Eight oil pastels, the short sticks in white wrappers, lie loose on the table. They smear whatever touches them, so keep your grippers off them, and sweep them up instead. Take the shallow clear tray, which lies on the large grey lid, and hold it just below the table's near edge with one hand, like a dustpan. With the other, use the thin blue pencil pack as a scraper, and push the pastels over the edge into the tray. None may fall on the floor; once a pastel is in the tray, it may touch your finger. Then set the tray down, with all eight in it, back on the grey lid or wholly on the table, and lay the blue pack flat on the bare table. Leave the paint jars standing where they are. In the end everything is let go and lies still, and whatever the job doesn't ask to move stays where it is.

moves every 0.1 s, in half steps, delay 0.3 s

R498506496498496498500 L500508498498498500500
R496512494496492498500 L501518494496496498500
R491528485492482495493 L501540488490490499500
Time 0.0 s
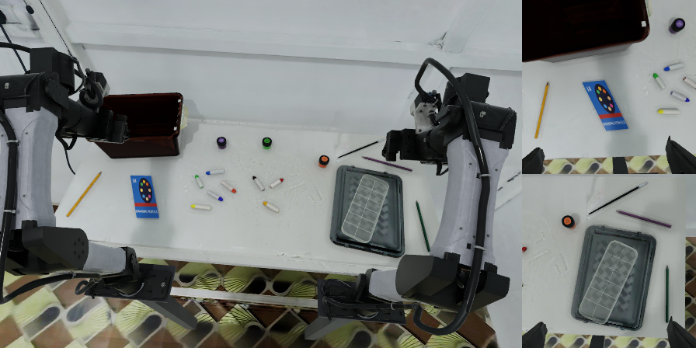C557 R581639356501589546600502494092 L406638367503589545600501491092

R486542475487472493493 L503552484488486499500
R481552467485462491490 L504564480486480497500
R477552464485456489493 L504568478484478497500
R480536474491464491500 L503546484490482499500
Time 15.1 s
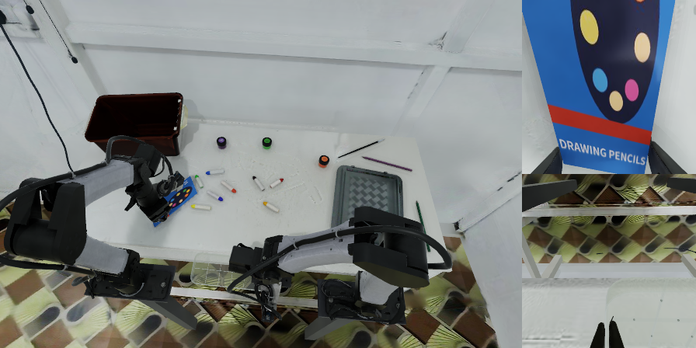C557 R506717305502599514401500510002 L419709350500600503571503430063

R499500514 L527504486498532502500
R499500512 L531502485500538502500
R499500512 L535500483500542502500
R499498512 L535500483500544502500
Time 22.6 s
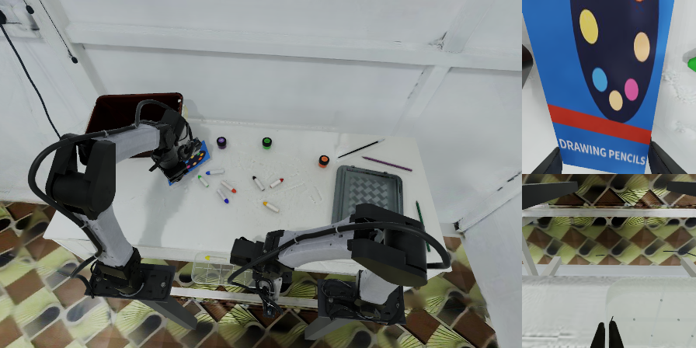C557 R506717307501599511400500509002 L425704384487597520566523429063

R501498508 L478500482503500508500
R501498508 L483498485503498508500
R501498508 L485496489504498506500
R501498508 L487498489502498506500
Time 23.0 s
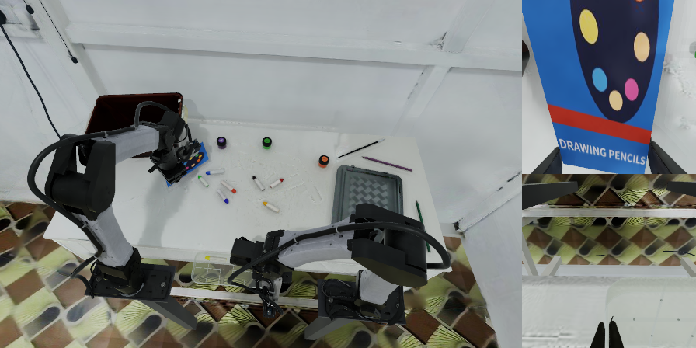C557 R506717307501599511400500509002 L424705383486597519566524428063

R501498508 L487498489502498506500
R501498508 L487498489502498506500
R501498508 L489498491502498506500
R501498508 L494498497
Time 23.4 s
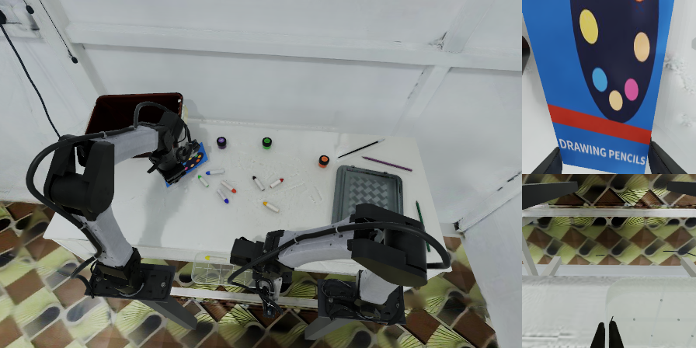C557 R506717307501599511400500509002 L423705383485597519566524429063

R501498508 L496500498
R501498508
R501498508
R501498508
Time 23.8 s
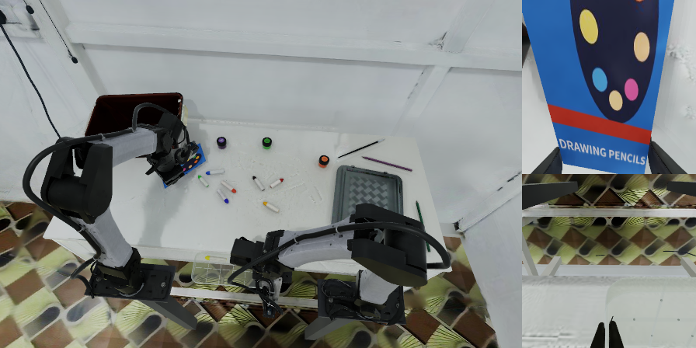C557 R506717307501599511400500509002 L422704382483596520565527429063

R501498508
R501498508 L500504498
R501498508 L500506496
R501498508 L495514488
R501498508 L493518485
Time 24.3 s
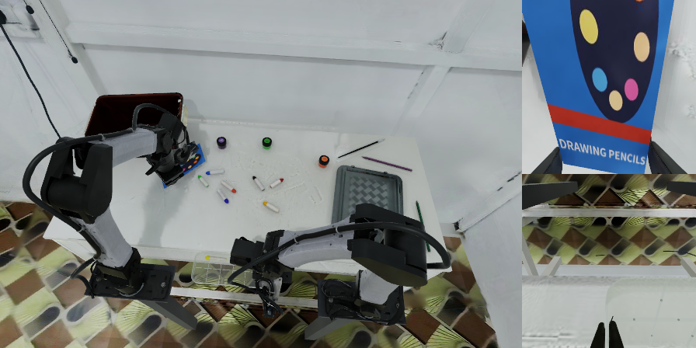C557 R506717307501599511400500509002 L422705382482596521565527429063

R501498508 L496518480498502500500
R501498508 L498516480
R501498508 L512510479500504498500
R501498508 L524506476500508498500
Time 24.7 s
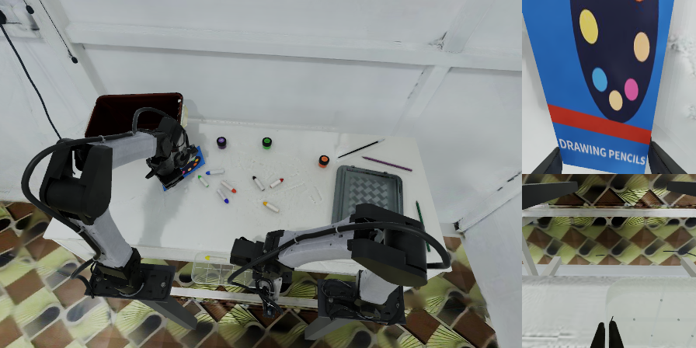C557 R506717307501599511400500509002 L421707380482596521565527429063

R501498508 L536502473498510498500
R501498508 L546502470498514498500
R501498508 L551504466496516496500
R501498508 L553504459494518497500
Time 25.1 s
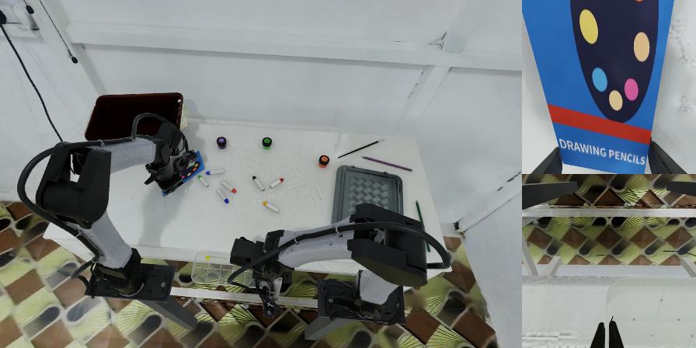C557 R506717307501599511400500509002 L422708376483596521564527428063

R501498508 L555504457494520495500
R501498508 L554506453492522495500
R501498508 L554506451490524495500
R501498508 L554506451489526493500
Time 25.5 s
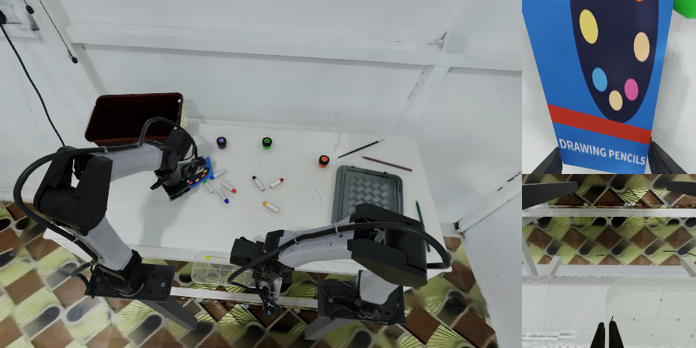C557 R506717307501599511400500509002 L429708372485596522557527423063

R501498508 L554508449489530493500
R501498508 L552506447488532495500
R501498508 L552508445488536495500
R501498508 L548508446486536495500
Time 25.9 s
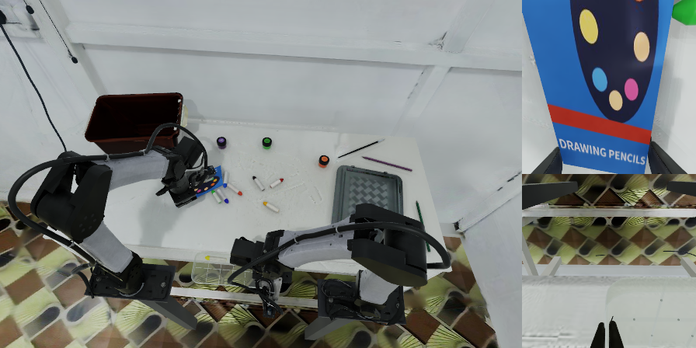C557 R506717307501599511400500509002 L436708366489597522548525416063

R501498508 L545508442486538495500
R501498508 L543508440486538495500
R501498508 L541506438486538497500
R501498508 L537506437486536497500
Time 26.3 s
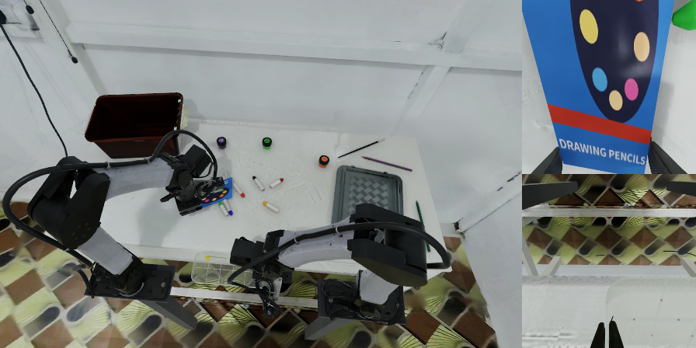C557 R506717307501599511400500509002 L443709359494598520535521409063

R501498508 L533508437486534497500
R501498508 L529508437486530497500
R501498508 L523508438484528497500
R501498508 L521506440486526499500
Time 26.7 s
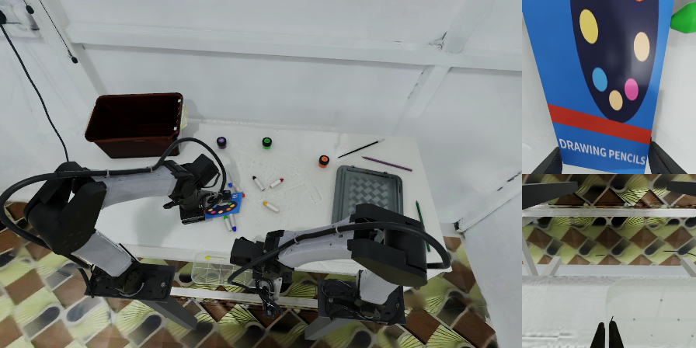C557 R506717307501599511400500509002 L448709351498599517519517403063

R501498508 L519506440486524499500
R501498508 L517506440486522499500
R501498508 L513506441486520499500
R501498508 L511506441486518499500
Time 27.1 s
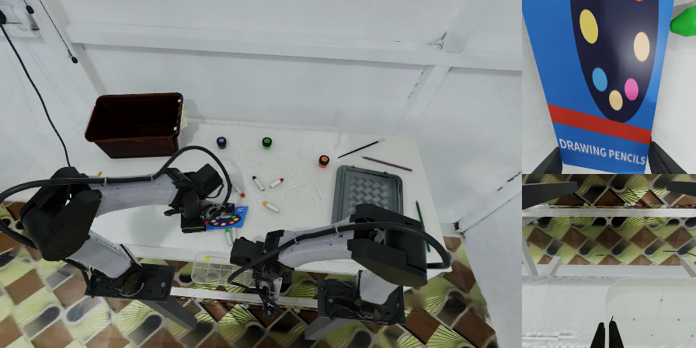C557 R506717307501599511400500509002 L451710343500599513508513401063

R501498508 L509506441486516499500
R501498508 L507506441486512499500
R501498508 L505504441486510499500
R501498508 L503502442486506499500
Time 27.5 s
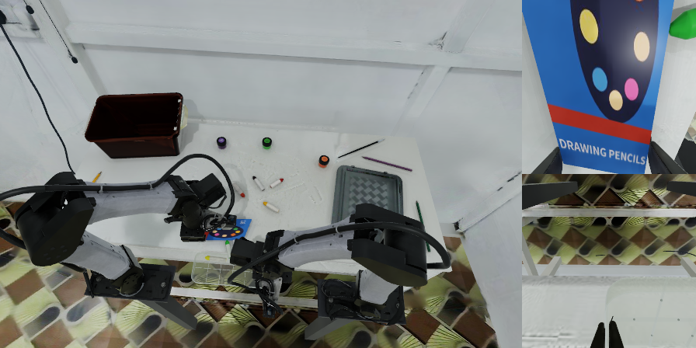C557 R506717307501599511400500509002 L453710336501599510498510401063

R501498508 L504498453488504499500
R501498508 L503496464490502499500
R501498508 L503488486492500497500
R501498508 L502482504494500495500
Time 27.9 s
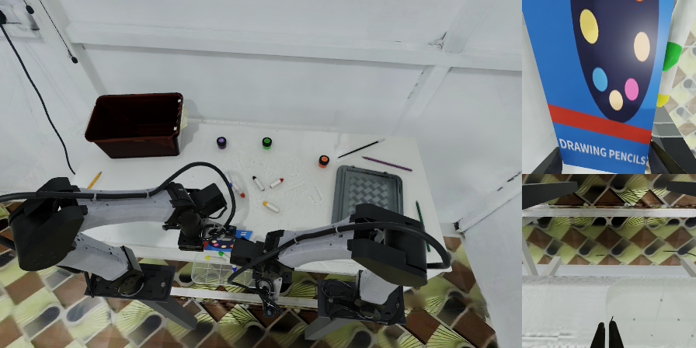C557 R506717307501599511400500509002 L453710329501600507493507400063

R501498508 L506480518496502494500
R501498508 L511478529497504492500
R501498508 L519476531499506490500
R501498508 L522476528499508490500
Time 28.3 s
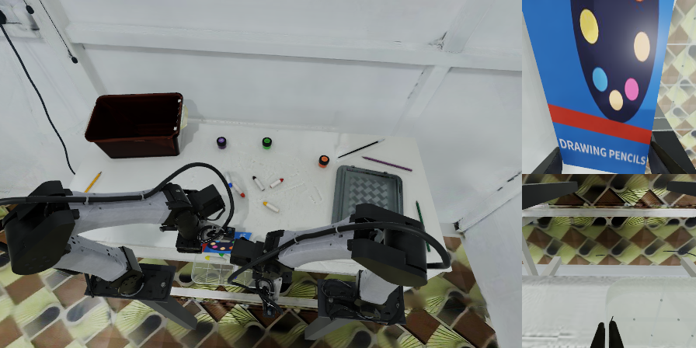C557 R506717307501599511400500509002 L452708328502600506494506400063

R501498508 L520480524499508492500
R501498508 L520482518497506492500
R501498508 L519484516498506494500
R501498508 L520484518498506494500
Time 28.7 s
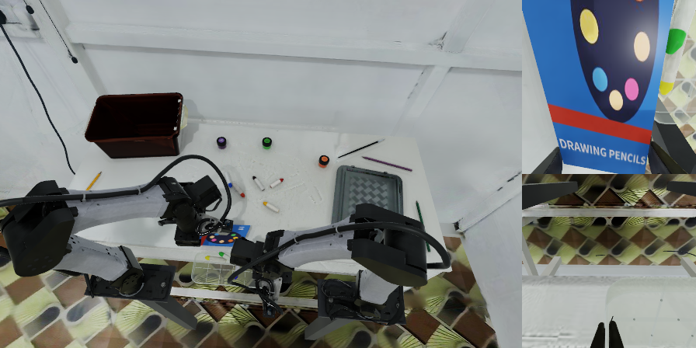C557 R506717307501599511400500509002 L452706332504600507495507400063

R501498508 L520486518498506494500
R501498508 L518488519498506494500
R501498508 L517490513496504496500
R501498508 L519492508496504496500
